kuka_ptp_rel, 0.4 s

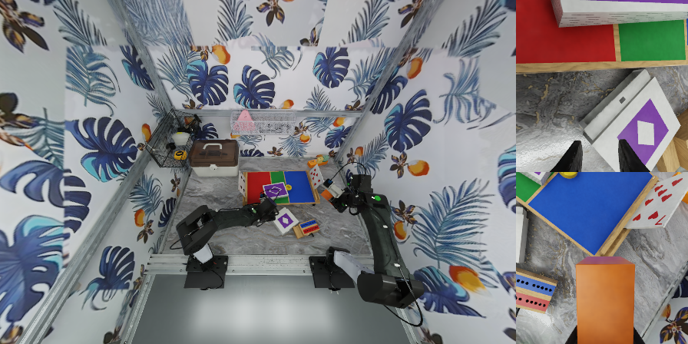R joints -9 59 65 -65 -11 -49, 248 -311 233, 51 11 -85, 61 -75 27, 29. L joints -56 94 51 -12 -5 -59, 234 -17 73, 39 -42 -82, -2 -89 45, 31. Camera -122 62 899, 63 0 -78, 0 -100 1

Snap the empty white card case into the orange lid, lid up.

R: PTP_REL {A1 0.65, A2 0.17, A3 0.09, A4 -0.15, A5 0.15, A6 0.01}
R: GRIP(0.0)
L: PTP_REL {A1 -1.27, A2 15.07, A3 25.28, A4 -29.96, A5 2.70, A6 23.29}
L: GRIP(53.3)
